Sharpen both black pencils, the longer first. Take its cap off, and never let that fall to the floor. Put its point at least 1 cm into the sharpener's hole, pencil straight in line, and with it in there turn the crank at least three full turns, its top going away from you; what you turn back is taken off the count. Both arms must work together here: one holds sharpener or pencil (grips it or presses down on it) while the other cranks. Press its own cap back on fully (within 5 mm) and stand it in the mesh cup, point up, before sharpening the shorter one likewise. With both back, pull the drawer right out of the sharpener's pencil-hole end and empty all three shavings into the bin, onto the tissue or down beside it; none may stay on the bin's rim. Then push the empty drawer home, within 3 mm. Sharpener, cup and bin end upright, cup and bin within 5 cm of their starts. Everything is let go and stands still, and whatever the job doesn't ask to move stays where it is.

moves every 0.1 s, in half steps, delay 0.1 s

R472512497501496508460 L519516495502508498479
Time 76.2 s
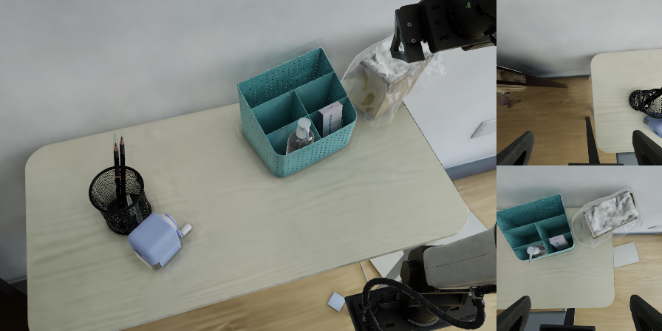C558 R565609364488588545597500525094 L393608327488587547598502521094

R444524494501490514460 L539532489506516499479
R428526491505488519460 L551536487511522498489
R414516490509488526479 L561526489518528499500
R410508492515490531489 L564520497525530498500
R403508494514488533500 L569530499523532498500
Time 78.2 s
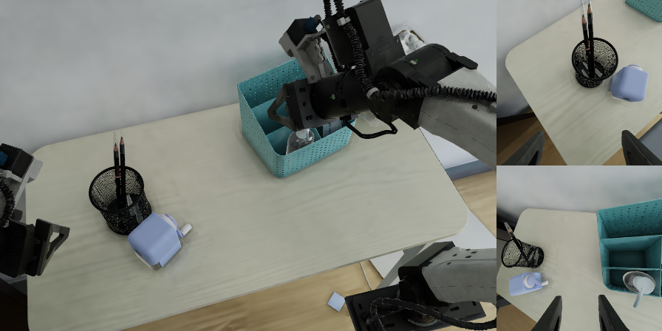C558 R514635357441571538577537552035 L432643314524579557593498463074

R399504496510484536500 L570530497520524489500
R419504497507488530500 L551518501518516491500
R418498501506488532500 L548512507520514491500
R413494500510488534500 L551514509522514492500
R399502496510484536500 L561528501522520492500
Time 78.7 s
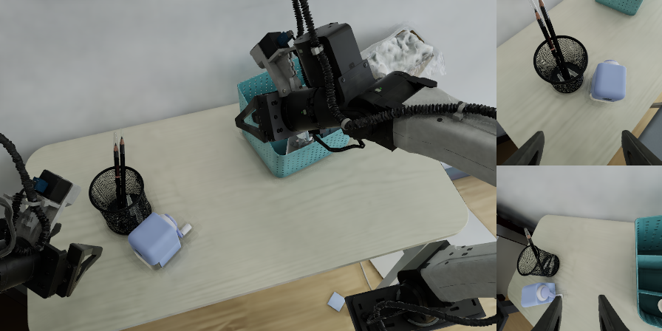C558 R500639356429561535568545558035 L443652310537575555585497448074

R418500495507486530500 L546514506520512491500
R417492497508486532500 L538506515520508491500
R413486498512486537500 L539502521520506489500
R402498490509482538500 L545512519520508489500
R423496490508486532500 L535504519518504491500
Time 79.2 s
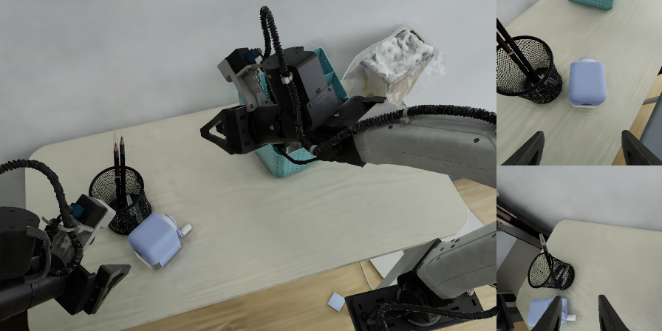C558 R486646355420551531557552564035 L452660308546571554577499436074

R420488491508486534500 L527498527516500493500
R414482492512486537500 L522494535514496492500
R406492489510482536500 L522502535511496494500
R423490488508484532500 L519500530509496494500
R432476494509488530500 L514492525509496494500
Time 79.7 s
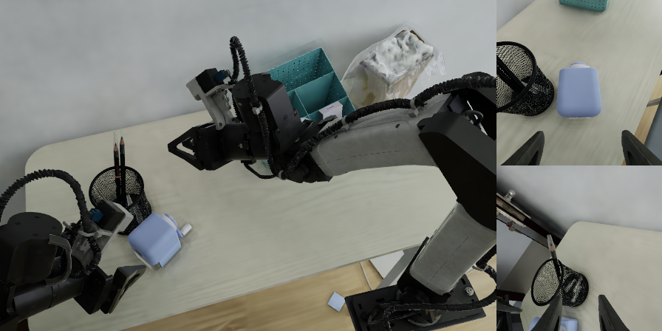C558 R472653353412541525546557568035 L456664310548569554575500434074

R438462497511490530500 L511484520510496492500
R440464497509490528500 L507484516510496492500
R443464498510490524500 L506486511507496493500
R453456500508492522500 L504488511507496495500
R457456500509492520500 L504490509507496495500
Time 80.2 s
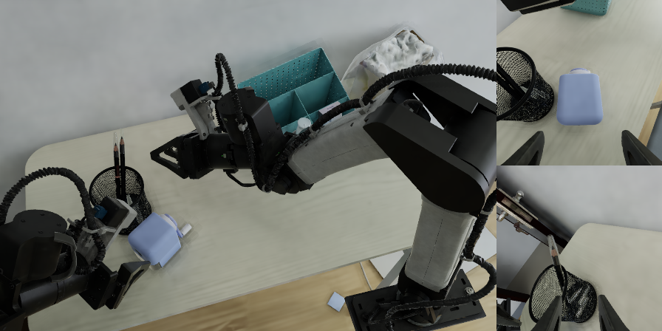C558 R464657352409534522539560570035 L457664312548568556575500434074

R459460501507494518500 L502492509505498497500
R459468501505494515500 L501494504
R459472501504494513500 L501496504
R461472503506494513500 L500496502
R465470504506496511500
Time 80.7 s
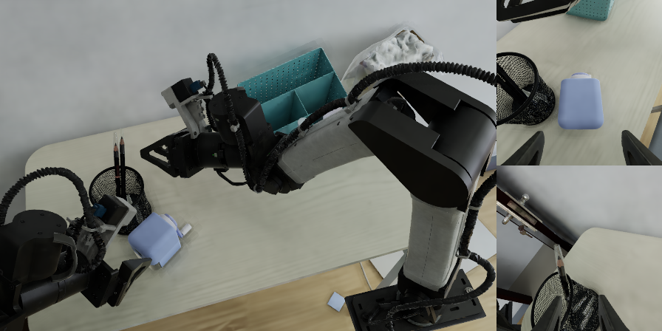C558 R460656353407531521536560571035 L458663313549566557576500435074

R471470501506496511500
R476470498504496511500
R478472500504496511500
R478472500504496511500
R480472500504496511500
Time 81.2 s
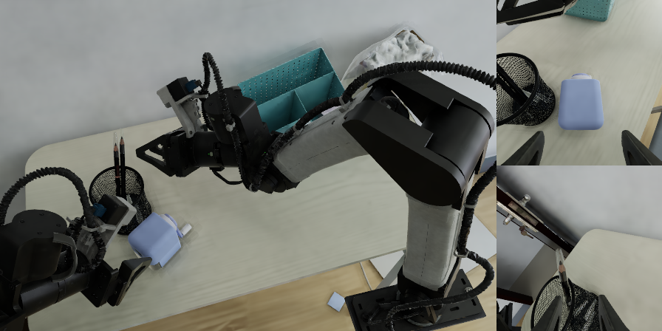C558 R459655353407530521536560572035 L458663313549566557576500435074

R482474499504496509500
R490482498503498507500
R494492497
hold
hold
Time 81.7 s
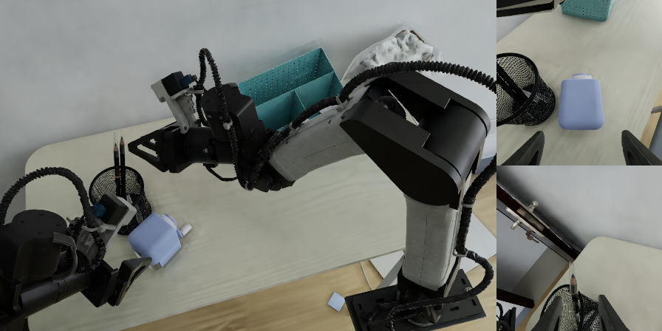C558 R456652353406525521532560573035 L458663313549566557576500435074

hold
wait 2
R494504499 L508512510
R488506498500498500500 L516524521
R482506499 L524536533502498498500
R480502498500496500500 L529540540
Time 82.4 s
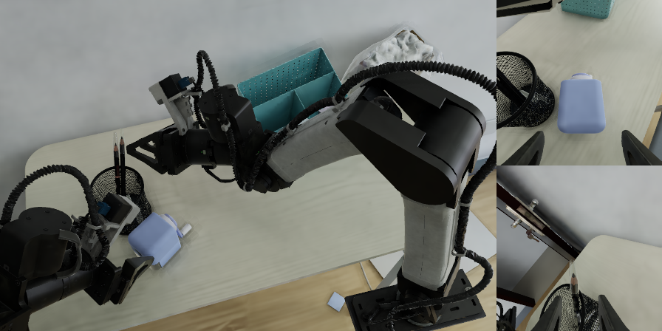C558 R455653353405526520532560573035 L458664313548567557576500435074

R478500500 L533530541509498496500
R478500500 L535520543512498492500
R480504500500498500500 L535508543514498490500
R482508501 L531508540512498490500
R489504502 L523500529510498492500
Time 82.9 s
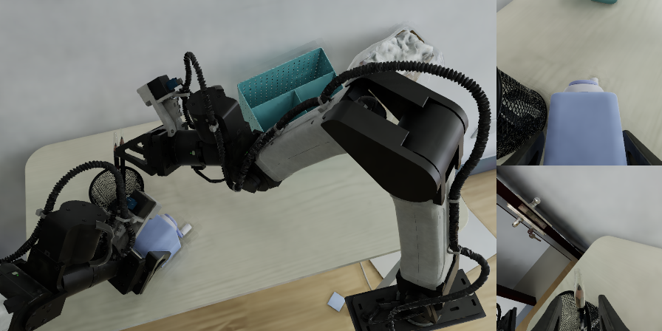C558 R450653352405525517529560574035 L463675320546570555576500435074

R495502503 L517490519510500492500
R499498504500500500494 L512482512510500492494
R499498504500500500494 L511486508507500493494
R499498504500500500488 L507492505505500495488
R499500504500500500488 L506494503505500497488
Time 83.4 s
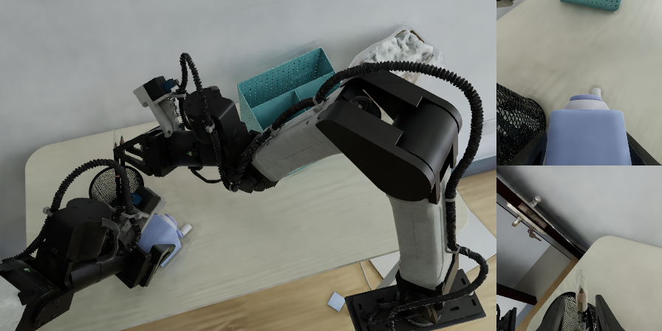C558 R449654352405525517529560574027 L465675323547567557577500436066

R501502504500500498488 L504496501502500498488
R502502502500502498489 L502500498500500498488
R502502502500502498491 L500502498500500500488
R502504502500502498494 L500502498500500500494
R502504502500502498495 L500502500500500500494
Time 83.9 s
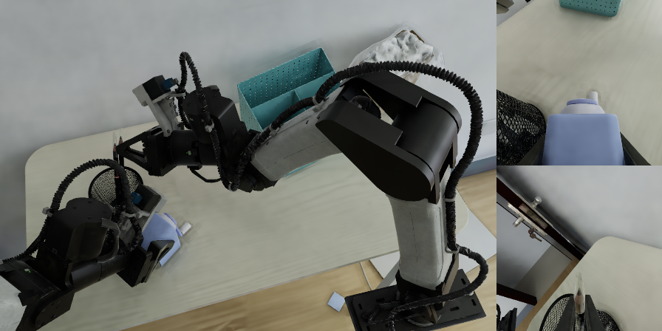C558 R449653352405525517529560574009 L466675323548566558577500436057

R502504502500502498495 L500502498500500500494
R502504502500502498495 L500502500500500500504
R502502502500502498504
R502502502
hold
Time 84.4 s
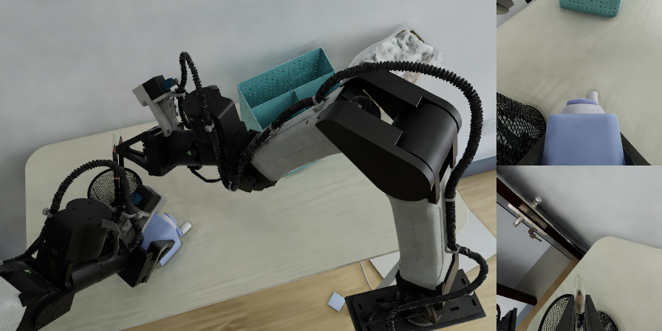C558 R449653352405525517529560574008 L466675323548566558577501436057

L500480498
L500460498
R502484511 L517454507498488500500
R503468519 L537446521500476500500
R505446527 L554456536502462498500
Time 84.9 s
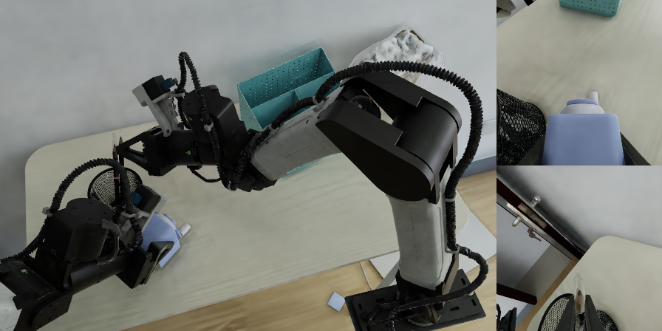C558 R449654353405526516529561574009 L467672322547567558577500437057

R507426530 L553474544502450500500
R510400536503498505500 L540488546500446502500
R512380535505496507500 L534482549504444499500
R510386524505494507500 L526474547507450497500
R515392517501496504500 L523478543507454497500
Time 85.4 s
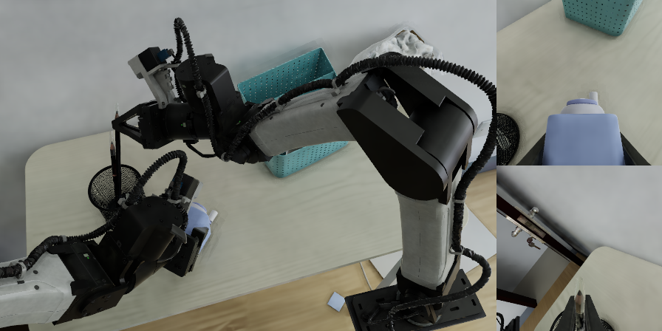C558 R449643360406527519532561572009 L480671326533568565589500454057

R522400514498496502500 L519486538504458501500
R523410510 L513490531504464503500
R536430501489502502500 L507498526504472503500
R547452486481508503500 L500508520504476503500
R555470478473512503500 L495516517503482505500
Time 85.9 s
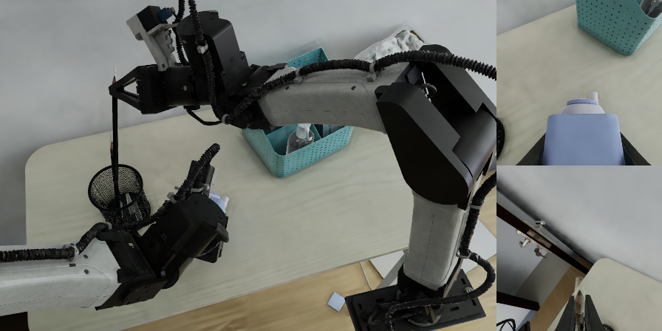C558 R451630364406528520533562571009 L486672331522567571596499471057

R563484477469516502500 L497516514506488503500
R566498482465518502500 L501500516506490501500
R566502486465522500500 L500500512504494501500
R565502488465524500500 L497500508502496502528
R566502486467524500500 L497500508502496502528
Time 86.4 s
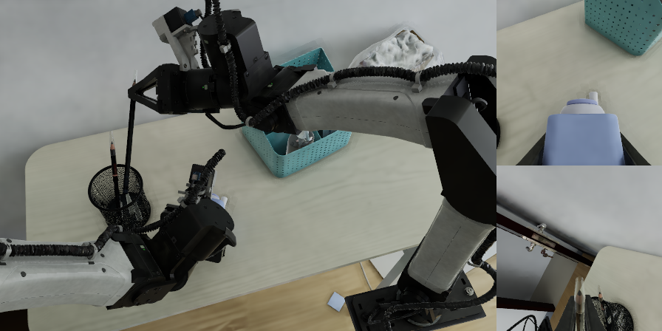C558 R459628360407531522538573558009 L485675332518566573597500476057

R568502486467524502500 L497500508501496504517
R567504488465524502500 L495500505
R567506488465524500500 L490480486
R566506486465524500500 L488456465
R562508485467524500500 L484438444
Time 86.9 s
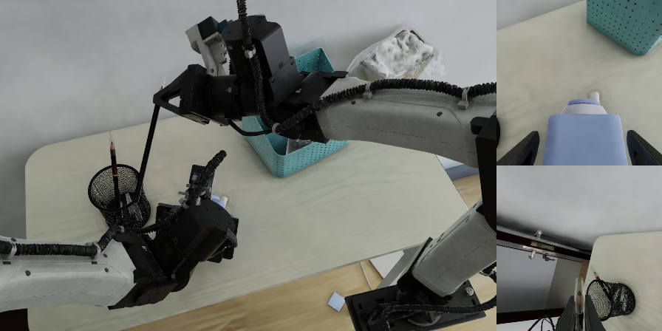C558 R470629357411537527545582535009 L485675331517566573597501477084

R559512487469522500500 L477422435
R553512489474520499500 L469434437500496502500
R550512491476518500500 L461450434495498503494
R549510489476518500500 L457458427493502505494
R551510487476518500500 L456458421491504502488
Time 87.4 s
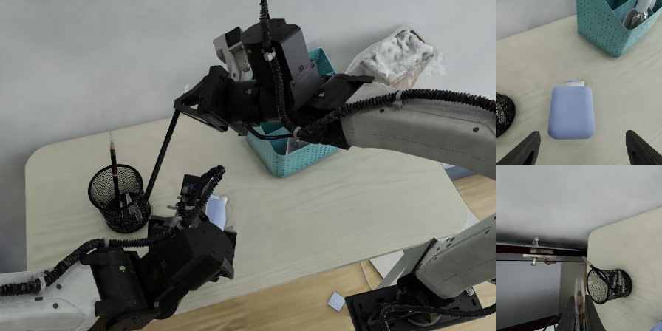C558 R477630355414542530548586517009 L486661320522564574597496475080

R541508489482514501500 L458476443493502505488
R541510489482514501500 L452474451489506504488
R543512490480514500500 L449466454487510502488
R549514489478516498500 L453448445485516495488
R555512486476518500500 L466436461484522489488
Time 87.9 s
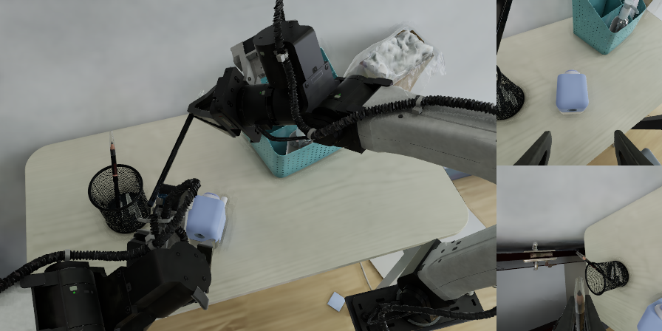C558 R482630354417546531550587504009 L482651310529563572595489471058

R558514482472520499500 L475434483481526490489
R563518479468522498500 L484428501479530490494
R550518483474518499500 L488448500485526495500
R552520481474518497500 L496450501485534493500
R555524480472520497500 L501452508483538491500
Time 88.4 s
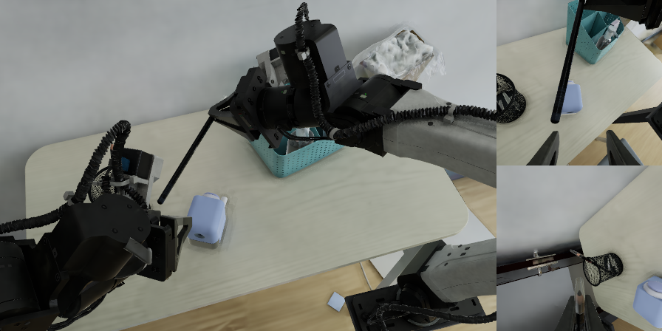C558 R490630351420551532549586487009 L478637312542564565591476465045

R559522480470520498500 L500438520484538485500
R548520482476516500500 L509450506490536488500
R532520480480512498500 L520478500490540490494
R519520473484508499500 L524498504487538492494
R513518472486506499500 L522498514488534490494
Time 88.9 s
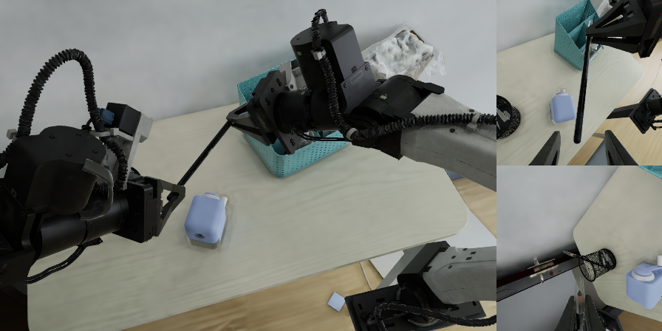C558 R497632350423555533548583472009 L477629319553564555584466458041

R513514474490506500500 L524484515492530486500
R510512477492504499500 L526474505499528486500
R511512482494504499500 L528474501503524486500
R511510486 L529478499506520489500
R511508486 L528482503506516489500
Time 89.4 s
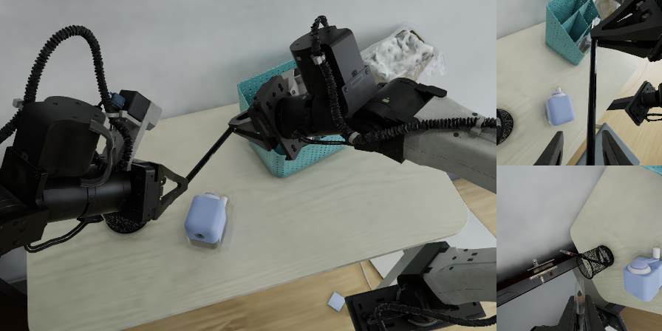C558 R497633348425557532548582468009 L478631323559567545580461454037

R511508486 L526482505506514491500
R510508488 L526484505506514491500
R508506489 L526486505506512491500
R503506494 L522480502508512491500
R501504496 L518478499508512491500
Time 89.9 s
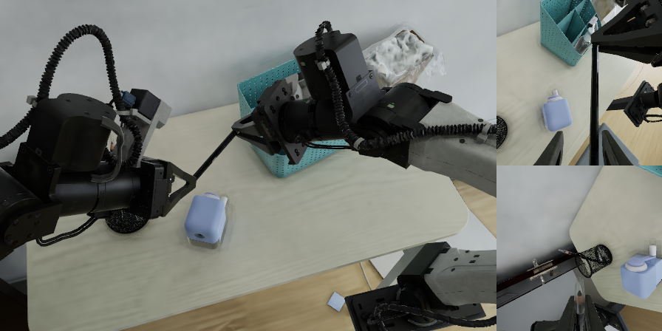C558 R498633347425557533547581467009 L481633325560566544579460453037

L513478498507510493500
L513480496505510493500
L513482494505512493500
L511482496505510493500
L511484496505510495500
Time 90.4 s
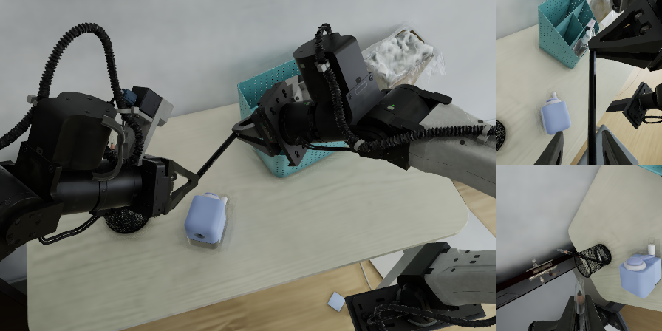C558 R498634346425558532548581466009 L482632325562565544577459451037

L507486495503508496500
L505490497503504496500
L502490500
L500492502
L498494502
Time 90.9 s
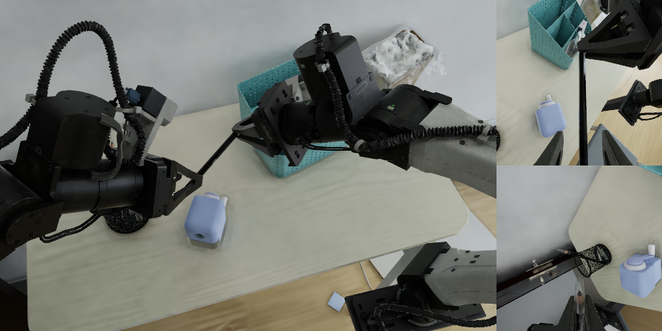C558 R498634346425558532548581466009 L483631324565563542574458448037

L498496502
L498494500
L498496502
L498496500
L498496500
L498496502
L498496500
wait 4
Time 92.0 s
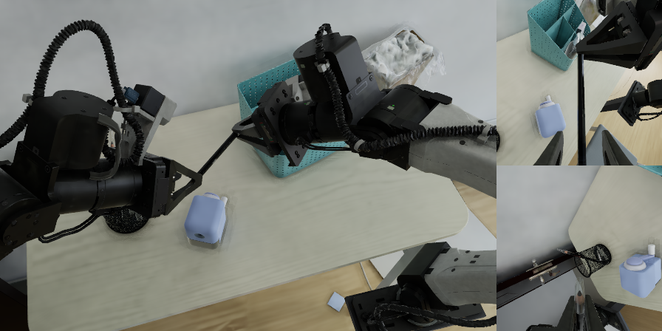C558 R498634346425558532548581466009 L483630324566562543574458447037

hold
R500500502500500500490 L508508512
L519514520
L527520527498500502500
L535530531
L526530523495500505500
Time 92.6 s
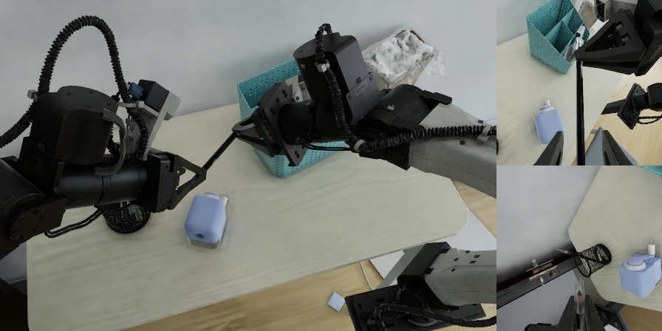C558 R498634346425558532548581466008 L485630327566561543574458447037

L516522513
L509514506498498502492
L508514503498498502492
L508516503497498504484
L506518501497500504484
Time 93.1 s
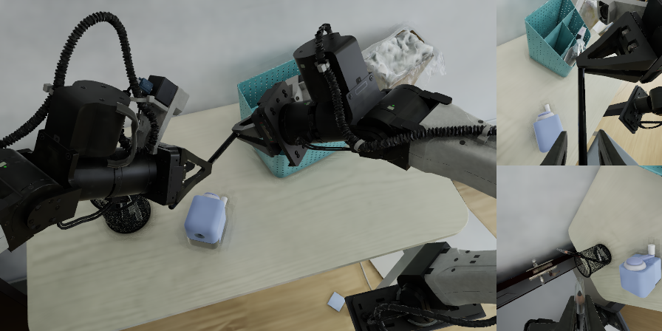C558 R498634346425558532548581466008 L487631329566561543574458447027

L504518501495500503485
L502514500497500504489
L502510500498500502492
L500508500498500502494
L500506500498500502495
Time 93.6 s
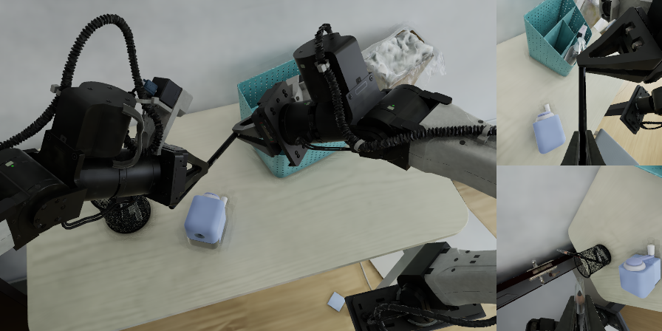C558 R499634346425558533548581466008 L488632329565562543574458448006

L498506500498500502495
L498506500
L498506500
L498504500
L498504498
L490504486
R498498500 L482504474
L474504463
L464504453
L461504446
L461504448
L468526439499494504495
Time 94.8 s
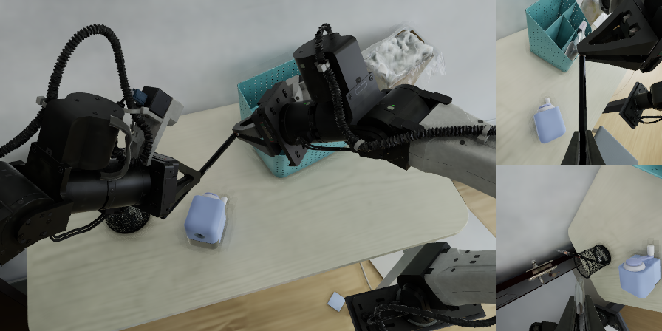C558 R499634346425558533548581466008 L484632325565562543574458448006

L472548430499488504495
L479552437499486504495
R515510497497496493493 L478558445499482504495
R530520493496494487493 L478548455506476501495
R545530490493490480493 L477548447508474499495
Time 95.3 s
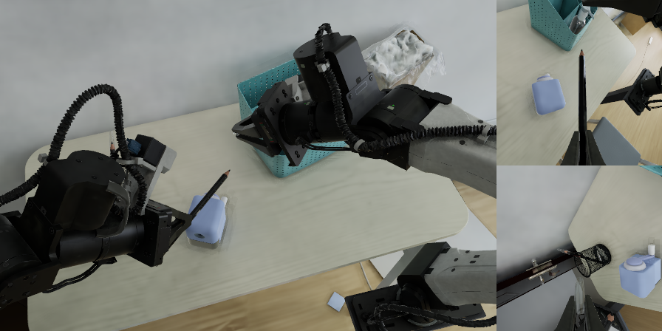C558 R499634346425558532548581467008 L482642312561566544578461451006

R541530487493492482493 L480528468509476498495
R548532482491488480493 L478526474509472496495
R555536478490486476493 L479534472509470496495
R565542477489484472493 L476550455509470498495
R551530477490486478493 L477534471509472496495
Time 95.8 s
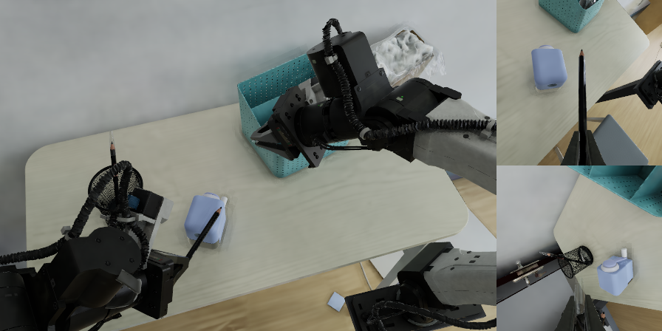C558 R507640346430567527558574466008 L480652300554568550583465457006

R551530475490484478493 L474532477509468494495
R554530473488482475493 L474534475509466494495
R564534475487482471493 L473548458509466496495
R549526477488484477493 L472538475509470496495
R558534472487482473493 L467544482509466498495
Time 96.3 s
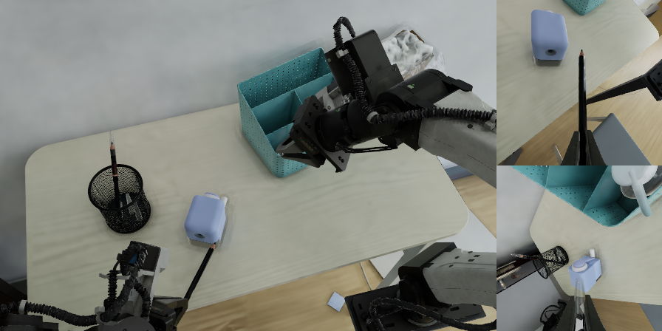C558 R517646345439577519570564468008 L480661289550567556587466464006

R567540470485480471493 L463554479508464499495
R566538472485482471493 L466552475508468499495
R573540469483480468493 L466546498508474499495
R577542467482478466493 L464538528508476499495
R574538471484482467493 L471524535509482498495
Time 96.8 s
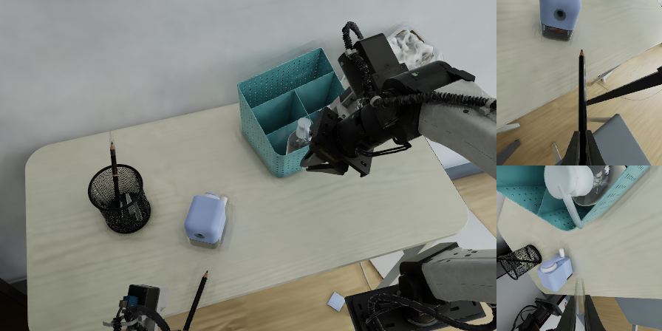C558 R527654343449586509581551471008 L478671282542567562591467474006

R579542468484480465493 L478514529508488499495
R585542467483478462493 L484506519508492499495
R581540466482482464493 L483504515508494501495
R586546463481480460493 L479504516508494503495
R589548457479478460493 L477504516508494503495
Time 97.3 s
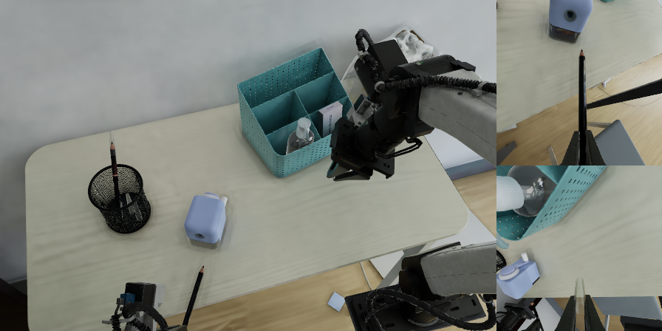C558 R538661342462592501590537476008 L478673284541566563591465478006

R583546456479482461493 L477504516508494503495
R591552450475482459493 L479504512508496503495
R589552445473480458493 L488498508
R587548447473482460493 L495496505
R577546447474484465493 L497496504
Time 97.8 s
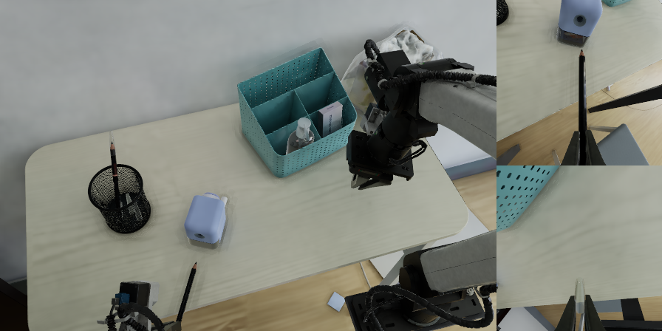C558 R550668342479598496597521484008 L475674285538565566592468479006

R564540451477486471493
R555536455478490476493
R547532464482492478493
R536522468485494483493
R528520469486496485493
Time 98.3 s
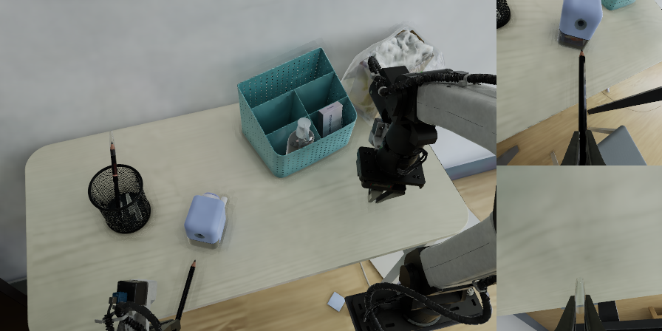C558 R559676339492599488599507490008 L475673286538564567592467479006

R524520470488498488493
R522522467486498489493
R520524467486498489493
R520524469486500489493
R520520469486500489493
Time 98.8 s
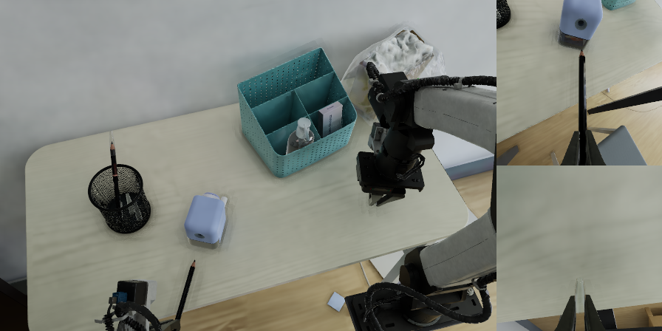C558 R560679339494599488600505492008 L475673286538564567592467479006

R520514469486500489493
R518508469487500492493
R518506467485500491493
R519506465485500491492
R519506465485500491493
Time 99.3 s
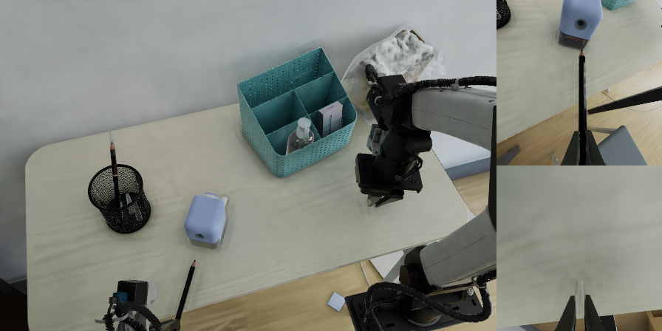C558 R560681339494599489600505492008 L475673286538564567592467479006

R516504466485500491493
R513502472487500494493
R508500477489500496493
R505498483492500497493
R502498488
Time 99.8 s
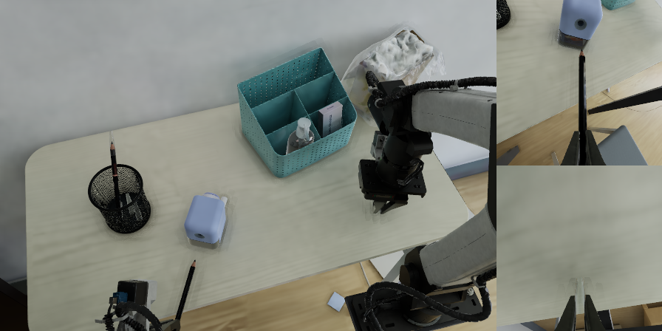C558 R562681336497599484600501492008 L475673286538564567592467479006

R501498494
hold
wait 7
R497508504 L500498500500494500495
R497514504 L498494500502488498495
R497522504 L501492506502484498495
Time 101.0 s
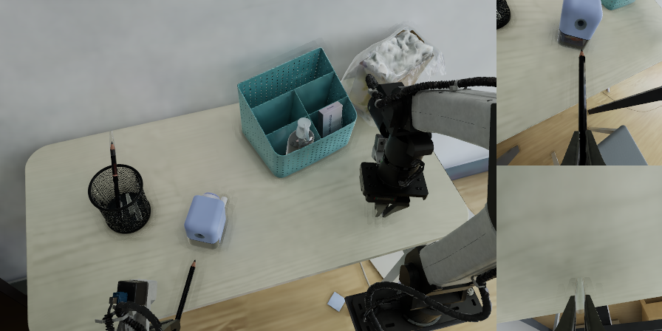C558 R563681334499598481600500492008 L475673286538564567592467479006

R498526510 L504488513505484497495
R497522514 L511484520505488497495
R497514516506502501493 L514484525505490497495
R497508518508502501516 L512486521505492497495
R497508516506502501517 L516486511505498497495
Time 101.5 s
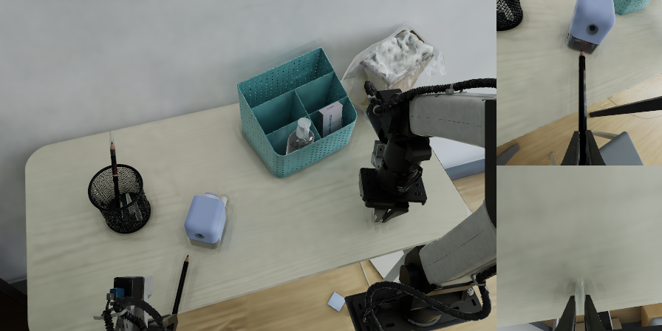C558 R563684333499598480600500492009 L474674289533564569594468486006

R497506514506500501513 L520486502
R497506514 L520486502505500495495
R498506512 L520486502503500494495
R499504508 L520486502503500494495
R499504504 L518486503
